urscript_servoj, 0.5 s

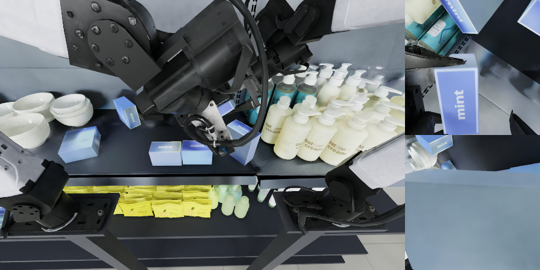R joints 30 75 59 -43 -46 69, 199 -51 207, -6 80 -60, -45 -55 -70, 84. L joints -84 82 64 -36 -48 91, 160 -20 218, 78 -31 -54, -7 82 -57, 71. Camera -165 3 404, 75 -2 -66, -2 -100 1
servoj([0.5300, 1.3170, 1.0254, -0.7498, -0.7987, 1.2089]) # right
rq_move(22) # right
servoj([-1.4723, 1.4394, 1.1106, -0.6355, -0.8382, 1.5944]) # left
rq_move(58) # left

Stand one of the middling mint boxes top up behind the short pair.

rq_move(35) # right
servoj([-1.4855, 1.4487, 1.1465, -0.6304, -0.8668, 1.6031]) # left
rq_move(55) # left
